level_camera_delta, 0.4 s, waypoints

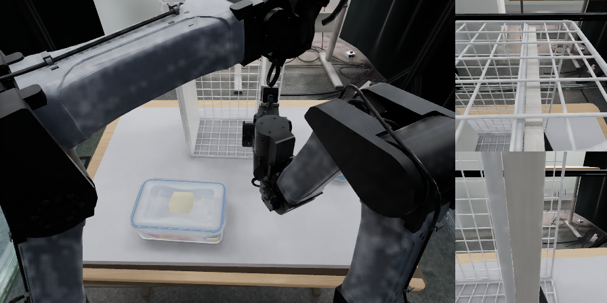R 83 419 490, 5 7 100, 100 0 -5, 10. L 82 213 490, 5 34 94, 100 0 -5, 10. Camera 569, -1 75 66, 100 1 0

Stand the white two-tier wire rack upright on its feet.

R493454498497501493490 L482458503497501494490
